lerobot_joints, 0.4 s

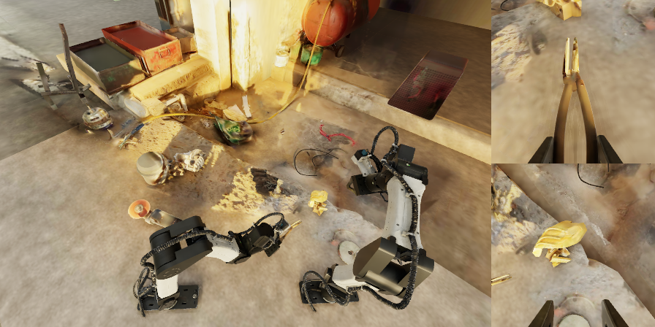R joints -30 81 85 -71 -19 -36, 295 -388 243, 48 9 -87, 17 -98 -1, 39. L joints -66 105 41 29 -5 -2, 195 -126 40, 41 -71 -57, -87 -49 -1, 34. Camera -120 35 873, 64 -4 -77, -3 -100 2
{"right_j1.pos": -29.9, "right_j2.pos": 81.0, "right_j3.pos": 85.3, "right_j4.pos": -71.2, "right_j5.pos": -18.7, "right_j6.pos": -35.9, "right_grip.pos": 42, "left_j1.pos": -66.3, "left_j2.pos": 105.5, "left_j3.pos": 41.4, "left_j4.pos": 29.4, "left_j5.pos": -5.4, "left_j6.pos": -2.5, "left_grip.pos": 36}

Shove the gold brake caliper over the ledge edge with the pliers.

{"right_j1.pos": -29.9, "right_j2.pos": 81.0, "right_j3.pos": 85.3, "right_j4.pos": -71.2, "right_j5.pos": -18.7, "right_j6.pos": -35.9, "right_grip.pos": 42, "left_j1.pos": -67.4, "left_j2.pos": 107.5, "left_j3.pos": 41.5, "left_j4.pos": 27.8, "left_j5.pos": -3.7, "left_j6.pos": -3.1, "left_grip.pos": 0}
